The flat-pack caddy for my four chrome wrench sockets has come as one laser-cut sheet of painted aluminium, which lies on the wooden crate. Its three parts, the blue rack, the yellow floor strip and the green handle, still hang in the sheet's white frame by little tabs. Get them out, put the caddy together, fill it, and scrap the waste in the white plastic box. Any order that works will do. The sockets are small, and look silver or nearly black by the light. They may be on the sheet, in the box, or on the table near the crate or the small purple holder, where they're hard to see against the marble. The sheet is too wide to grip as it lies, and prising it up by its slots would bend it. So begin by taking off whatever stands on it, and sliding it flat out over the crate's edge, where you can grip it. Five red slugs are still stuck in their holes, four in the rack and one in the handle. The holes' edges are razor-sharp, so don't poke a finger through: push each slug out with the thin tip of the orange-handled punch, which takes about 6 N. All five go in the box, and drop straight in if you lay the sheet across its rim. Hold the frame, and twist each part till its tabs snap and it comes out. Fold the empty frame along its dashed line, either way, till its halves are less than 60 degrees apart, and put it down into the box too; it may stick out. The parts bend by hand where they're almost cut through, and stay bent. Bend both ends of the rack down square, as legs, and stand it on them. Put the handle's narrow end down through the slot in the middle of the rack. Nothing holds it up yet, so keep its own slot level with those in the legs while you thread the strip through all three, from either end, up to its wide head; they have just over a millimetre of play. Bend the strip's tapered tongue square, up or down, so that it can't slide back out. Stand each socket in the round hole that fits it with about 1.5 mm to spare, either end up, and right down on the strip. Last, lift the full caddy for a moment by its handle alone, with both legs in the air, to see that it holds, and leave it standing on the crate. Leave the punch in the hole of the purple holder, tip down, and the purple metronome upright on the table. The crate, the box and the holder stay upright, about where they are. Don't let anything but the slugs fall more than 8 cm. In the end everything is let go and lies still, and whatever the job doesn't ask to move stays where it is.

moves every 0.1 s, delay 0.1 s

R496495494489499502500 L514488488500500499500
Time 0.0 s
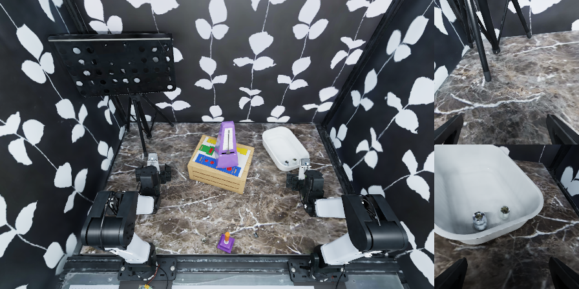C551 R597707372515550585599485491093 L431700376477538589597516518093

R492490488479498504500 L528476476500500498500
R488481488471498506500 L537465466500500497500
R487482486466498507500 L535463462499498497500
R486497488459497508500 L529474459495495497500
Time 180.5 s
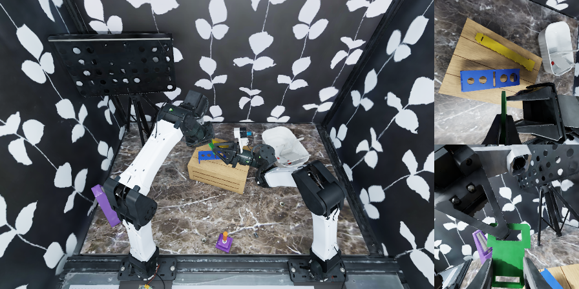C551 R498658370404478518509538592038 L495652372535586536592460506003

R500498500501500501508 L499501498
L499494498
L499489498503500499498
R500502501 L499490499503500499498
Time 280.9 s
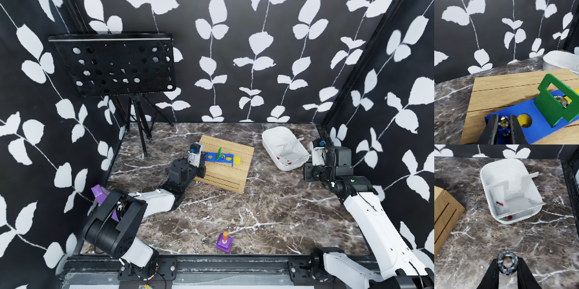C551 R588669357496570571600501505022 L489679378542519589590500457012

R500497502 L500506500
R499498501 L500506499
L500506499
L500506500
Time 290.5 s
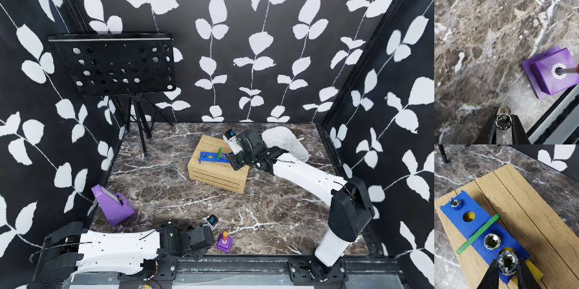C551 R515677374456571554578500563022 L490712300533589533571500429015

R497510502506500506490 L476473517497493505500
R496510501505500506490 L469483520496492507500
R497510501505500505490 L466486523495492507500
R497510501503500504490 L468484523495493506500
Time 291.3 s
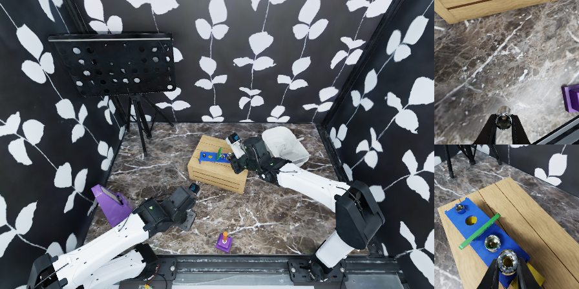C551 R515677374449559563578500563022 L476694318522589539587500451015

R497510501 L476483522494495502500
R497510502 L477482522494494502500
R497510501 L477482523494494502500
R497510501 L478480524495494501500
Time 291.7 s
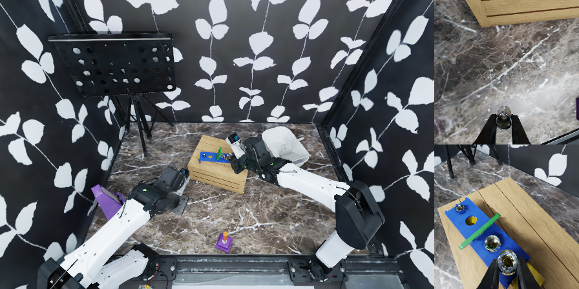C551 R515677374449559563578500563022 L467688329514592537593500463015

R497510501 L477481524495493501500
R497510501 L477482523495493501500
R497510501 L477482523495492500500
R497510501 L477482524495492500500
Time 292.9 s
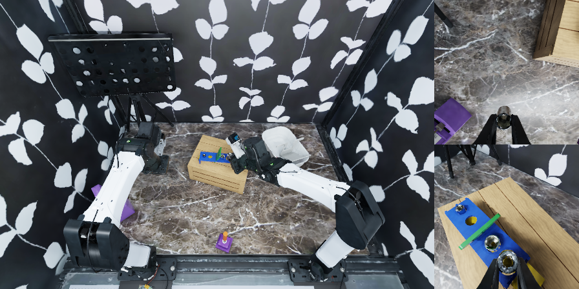C551 R515677374449559563578500563022 L447672354502594533600502491015

R497510501 L492497503496497499500
R497510501 L494497502496497499500
R497510501 L494497502497497499500
R497510501 L495497503497497499500
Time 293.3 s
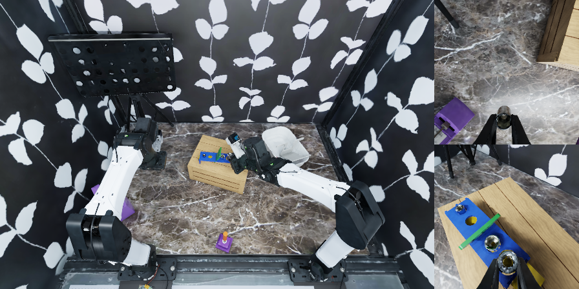C551 R515677374449559563578500563022 L445670356501595532600502494015

R497510501 L494498503497497499500
R497510501 L496499501497498499500
R497510501 L497501499497498499500
R497510501 L499501497497499499500
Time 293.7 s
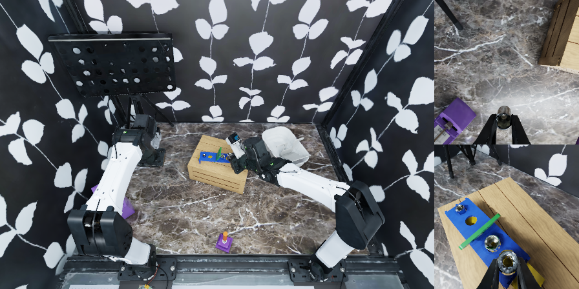C551 R515677374449559563578500563022 L444669358500595531600502495015

R497510501 L499501498
R497510501 L499501498
R497510501 L499501498
R497510501 L499501498
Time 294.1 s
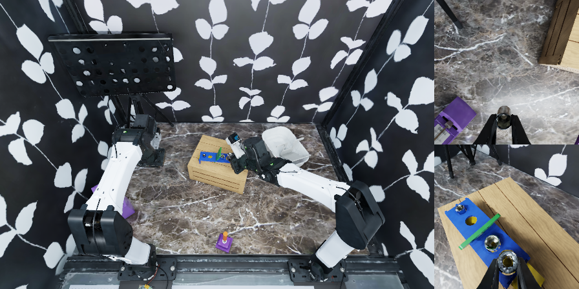C551 R515677374449559563578500563022 L444669357500595530600502496015

R497510501
R497510501
R497510501
R497510501
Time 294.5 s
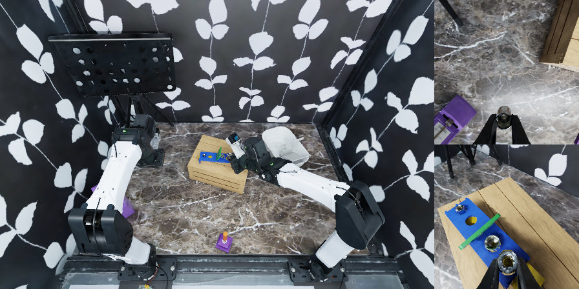C551 R515677374449559563578500563022 L443669357500596529600501496015

R497510501
R496508502497500499490
R495506502495500497490
R495506503494500497490
R495506505495500497490
R494507505496500498490
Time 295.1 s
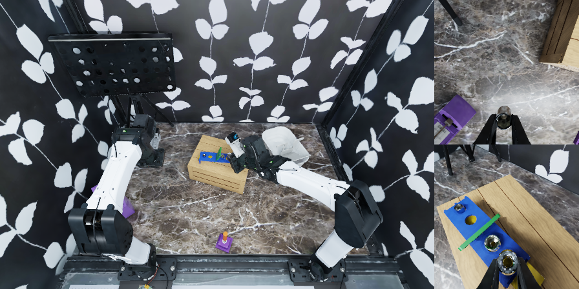C551 R515677374450562561578500563022 L443669357500596529600501496015

R492506505
R493508505499500501490
R494509505501500502490
R495510504503500504490
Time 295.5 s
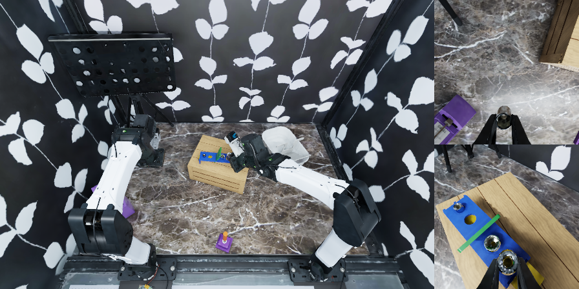C551 R515677374452564560578500563022 L443669357500596529600501496015

R496513502505500505490
R498512500505500505490
R498506501506500506490
R497504502504500504490
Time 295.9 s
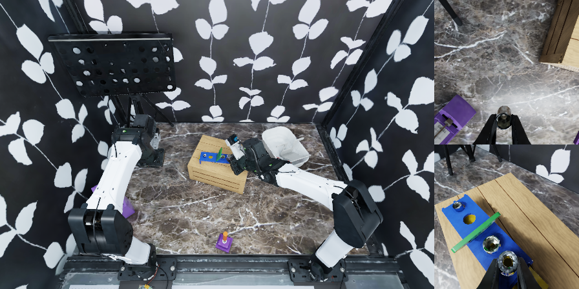C551 R515680374449559562577500563022 L443669357500596529600501496015

R497504502502500503490
R497504502
R497504502
R497504502
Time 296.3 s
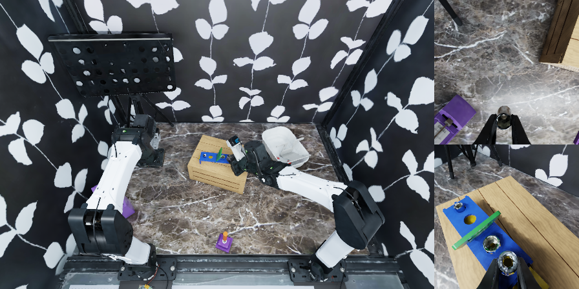C551 R515680374448557564577500563022 L443669357500596529600501496015

R497505502
R497505502
R497505502
R498503500500500501519
R499502499500500500519
R498501500500500500513
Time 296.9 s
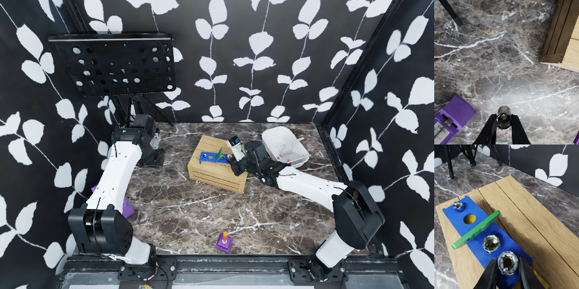C551 R515680374448557564578500563033 L443669357500596529600501496015

R497500500
R497500500
R497500500
R502490494
R507480488
R520466482500502501500
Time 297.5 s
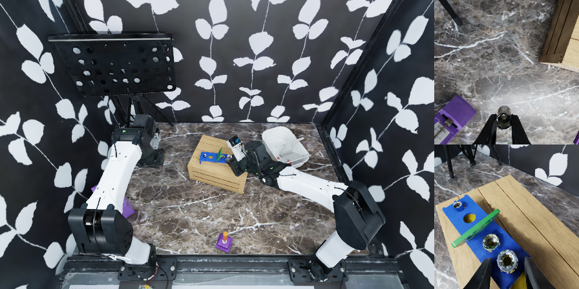C551 R516680372448558563578500563039 L443669357500596529600501496015

R529451481501505502500
R542442490504511505500
R552442498505516506500
R562454505503521505500
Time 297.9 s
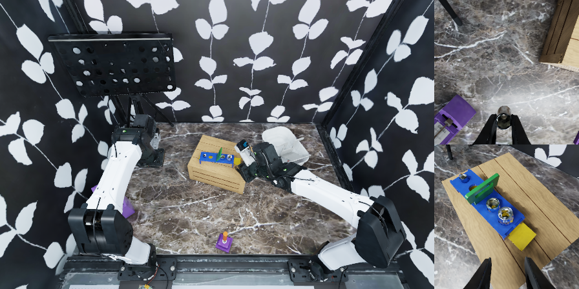C551 R524678363453567557578501563039 L443669357500596529600501496015

R566465505501523503500
R566469504501523502500
R566468503501523502500
R566465504503522502500
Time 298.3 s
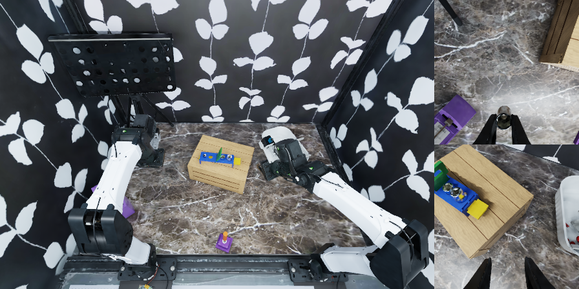C551 R549672360469574560590502543040 L443669357500596529600501496015

R566464504503522502500
R565459506505522502500
R564456507506521501500
R564456507507520500500
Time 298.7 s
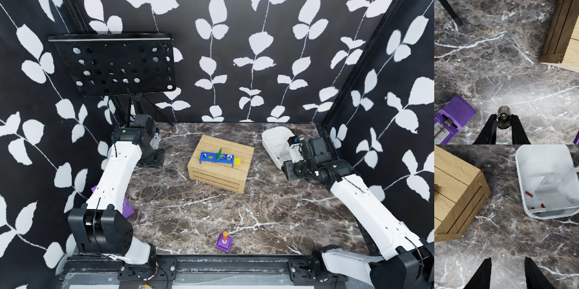C551 R573671356487581557598502520040 L443669357500596529600501496015

R564458507507519499500
R541462510509511500500
R519465514512504500500
R502469517514499500500
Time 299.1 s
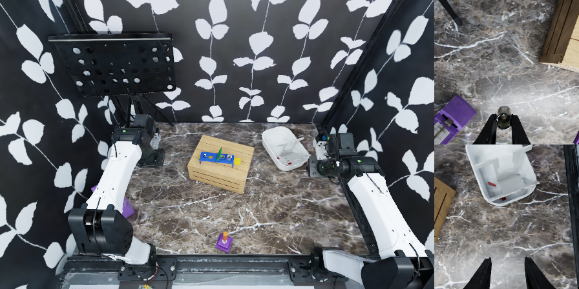C551 R592667353500585552600501499040 L443669357500596529600501496015

R499469520515499500500
R500468522516500500500
R501468523516500500500
R501469522516500499500
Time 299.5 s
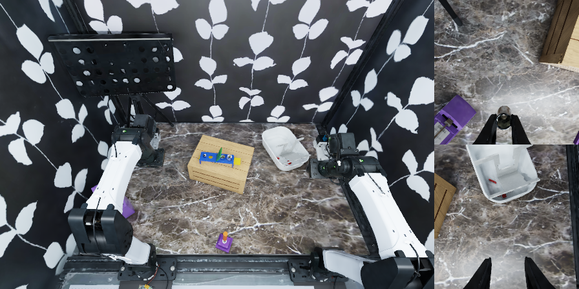C551 R592666352499586552600501500040 L443669357500596529600501496015

R500474520514500499500
R500481516511501500500
R501487512508501500500
R501493508505501500500
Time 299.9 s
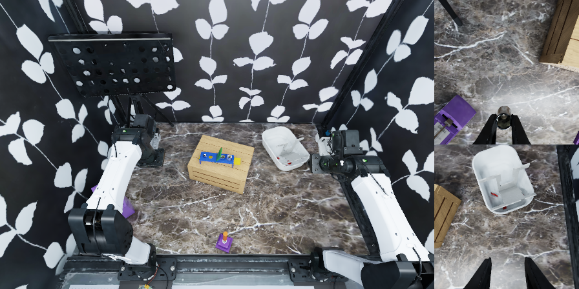C551 R592661356499580559600501501040 L443669357500596529600501496015

R501496505503501500500
R501498502
hold
hold
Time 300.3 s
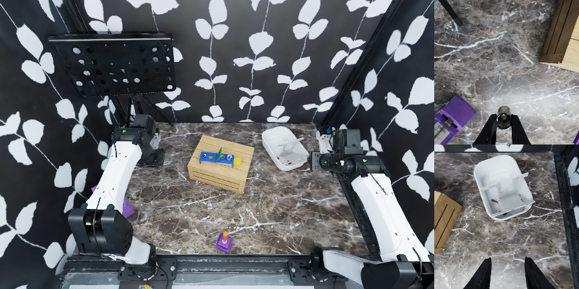C551 R592659358499578563600501501040 L443669357500596529600501496015

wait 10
L523496502499507500500
L545492503498514501500
L564489503497519501500
L568490499495521501500
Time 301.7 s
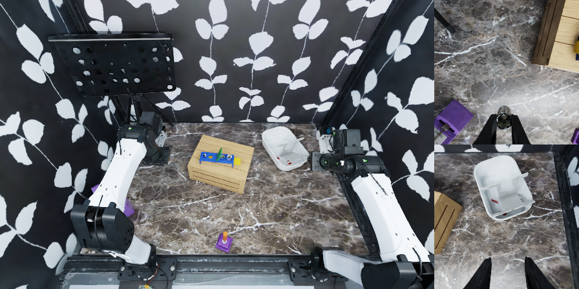C551 R592659358499578563600501500040 L452667359503595530599501487015

L564492496494519502500
L562492495493519503500
L560495497493518503500
L557498500493517504500
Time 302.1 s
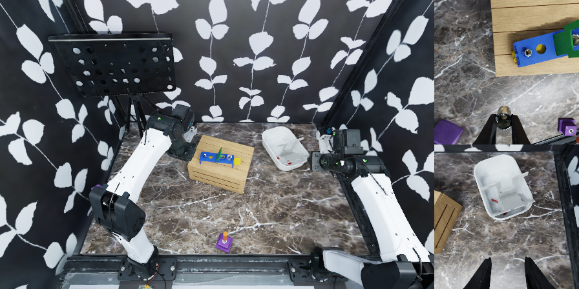C551 R592659358499578562600501500040 L476663362510596527593500464015

L542509509494511504500
L529517517494506504500
L516524520495502504500
L511525521496501503500
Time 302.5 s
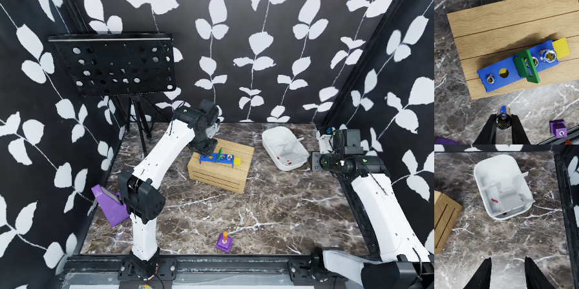C551 R592659358499578562600501500040 L492664368512597523588500453015

L507525512497501502500
L504523508
L501516503
L500512500
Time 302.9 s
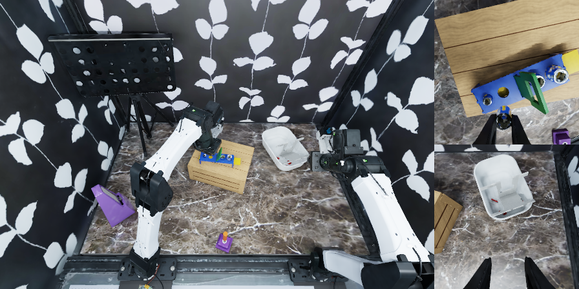C551 R592659358499578562600501500040 L494672372511597520588500452015

L499505499
L499503498
L498503497
L497503496
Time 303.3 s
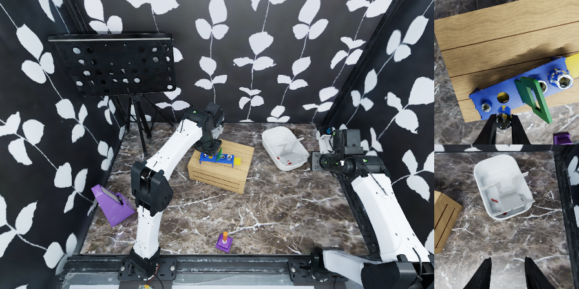C551 R592659358499578562600501500040 L495673373511597521588500452015

L498502496
L498500497
L499498498
L499497499
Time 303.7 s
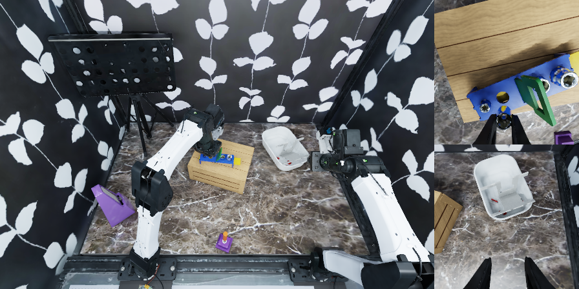C551 R592659358499578562600501500040 L494674373510598519588500452015

L499497499
L499497499
L499497499
L499497499
L499498499
L499498499
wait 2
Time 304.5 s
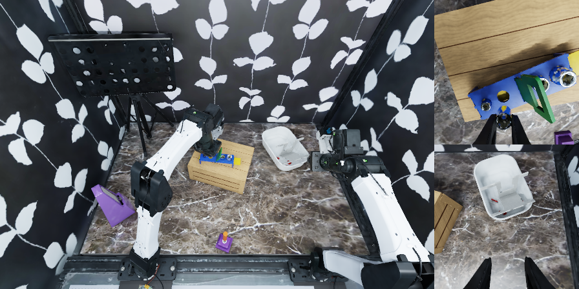C551 R592659358499578562600501500040 L494674373511597520588501452015

hold
hold
L500506501
L500511503
L500512504
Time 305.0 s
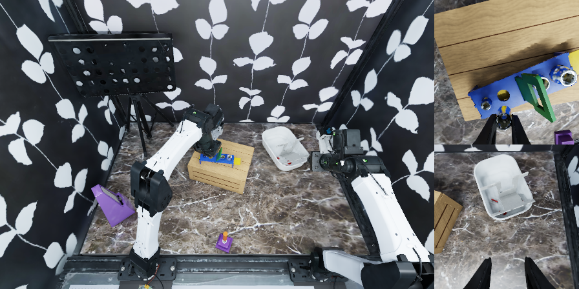C551 R592659358499578562600501500040 L494674372510598519588501452015

L501510506
L503508506
L503506505503501499500
L504505505503501499500
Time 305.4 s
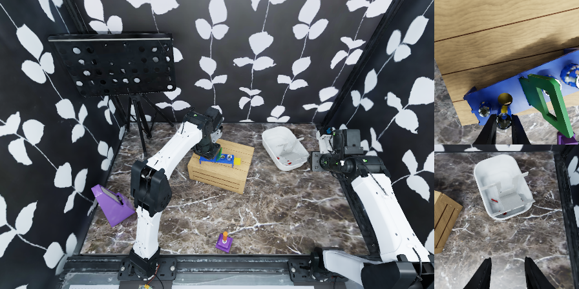C551 R592659358499578562600501500040 L493678372509598517588501452015

L504508505
L503509504
L503509504
L503509503
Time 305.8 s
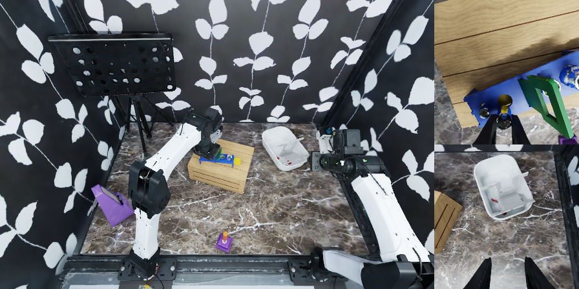C551 R592659358499578562600501500040 L493678372510597520587501451015

L503509503
L502509502
L502509502
L502508502
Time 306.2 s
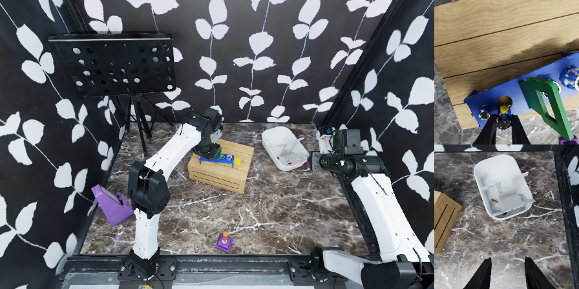C551 R592659358499578562600501500040 L493678373511597521587501451015

L501508501
L501508501
L501508501
L501508500
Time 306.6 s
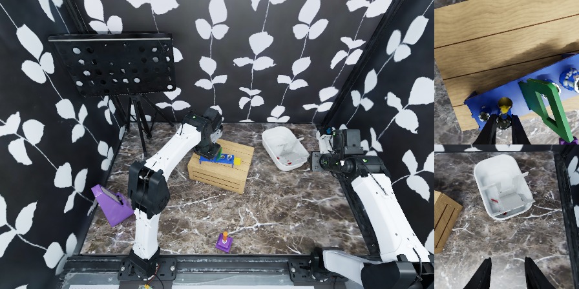C551 R592659358499578562600501500040 L494678373511597521587501451015

L501508500
L500507499
L500507499
L500507499
L501508500
L501508501
L502508502
L504508503
L504508504
L503508506
